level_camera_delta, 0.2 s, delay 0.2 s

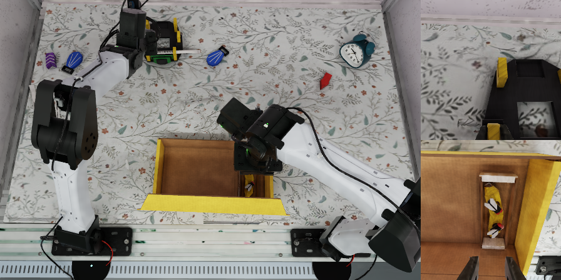R 107 744 176, -1 100 -5, 100 1 -3, 27. L -197 803 586, -4 66 75, 100 1 5, 9. Camera 867, 1 95 31, 100 -1 0

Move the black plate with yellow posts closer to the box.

R500500500500500500499 L496452438500527500491
